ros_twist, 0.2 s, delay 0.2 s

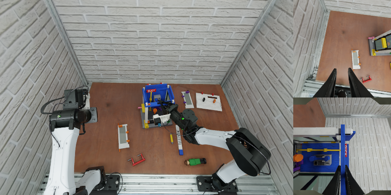R 363 -18 237, 78 62 0, 0 0 100, 8. L 247 338 291, 56 7 -83, 14 -99 1, 26. Camera -121 68 897, 62 0 -78, 1 -100 1

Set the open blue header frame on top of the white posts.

right_twist: {linear: {x: 0.002, y: -0.001, z: 0.001}, angular: {x: 0.00, y: 0.00, z: 0.00}}
right_gripper: {position: 0.000}
left_twist: {linear: {x: 0.000, y: 0.000, z: 0.000}, angular: {x: 0.00, y: 0.00, z: 0.00}}
left_gripper: {position: 0.026}
